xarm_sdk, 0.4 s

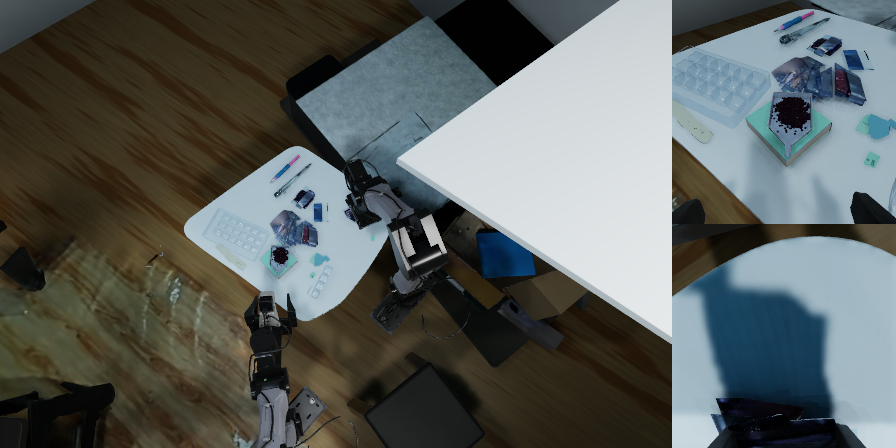R 251 -329 24, 9 -3 -100, -93 36 -10, 51. L 249 27 107, 65 -63 -42, -69 -72 1, 80. Camera 3 42 1368, 20 -21 -96, -73 -68 0
right.set_servo_cartesian([250.8, -328.6, 24.2, -174.5, 0.1, -111.4])
right.set_gripper_position(467)
left.set_servo_cartesian([249.4, 26.9, 106.6, 178.9, -65.0, -42.8])
left.set_gripper_position(736)

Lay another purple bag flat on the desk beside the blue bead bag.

right.set_servo_cartesian([320.9, -335.3, 68.0, -178.0, -0.8, -93.3])
right.set_gripper_position(434)
left.set_servo_cartesian([249.3, 26.8, 106.5, 178.9, -64.9, -42.8])
left.set_gripper_position(743)
